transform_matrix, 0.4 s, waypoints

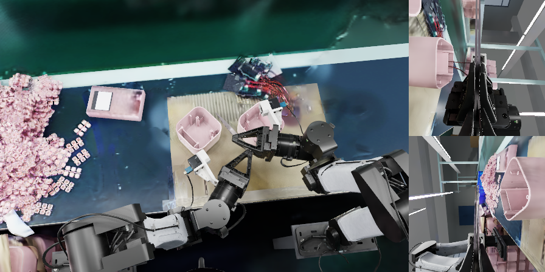R 249 -77 151, 26 96 -4, -2 -3 -100, 7. L 205 -95 153, 81 -59 -4, 6 2 100, 8. Camera 1 29 958, 31 -3 -95, -11 -99 0
right matrix: 0.965 -0.019 0.261 0.249 -0.262 -0.034 0.965 -0.077 -0.010 -0.999 -0.038 0.151; gripper: 0.007
left matrix: 0.590 0.060 0.805 0.205 0.806 0.022 -0.592 -0.095 -0.053 0.998 -0.036 0.153; gripper: 0.008

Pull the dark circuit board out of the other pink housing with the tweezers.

right matrix: 0.965 -0.007 0.262 0.249 -0.263 -0.032 0.964 -0.077 0.001 -0.999 -0.033 0.153; gripper: 0.000
left matrix: 0.596 0.061 0.801 0.205 0.801 0.033 -0.598 -0.095 -0.063 0.998 -0.029 0.154; gripper: 0.026
